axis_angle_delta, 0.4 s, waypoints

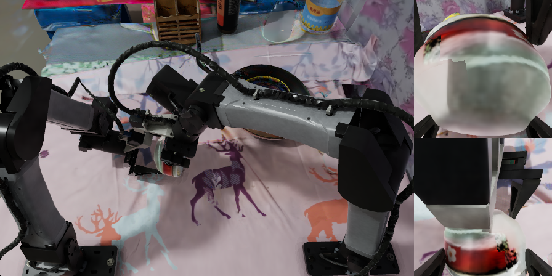R 242 81 118, 12 36 -93, 98 -19 6, 90. L 254 119 46, -13 -94 -31, -97 19 -18, 93. Camera -78 9 722, 49 -1 -87, -2 -100 0

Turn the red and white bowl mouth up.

right position: -1.3 -1.3 -1.6; rotation: -0.68 0.72 0.15 5.5; gripper: 8.8
left position: -1.7 1.7 -2.2; rotation: 0.63 0.77 0.09 11.9; gripper: 9.3
